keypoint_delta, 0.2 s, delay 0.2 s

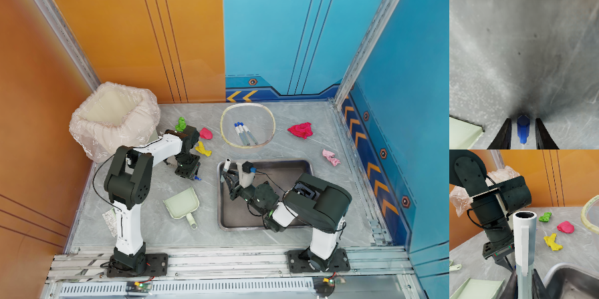R -13 773 402, -70 2 71, 68 30 66, 14. L -154 897 455, 12 99 -6, 39 1 92, 25. Camera 912, -2 84 55, 100 2 0

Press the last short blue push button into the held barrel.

R500500500510504509490496491 L505499498500499495502499503
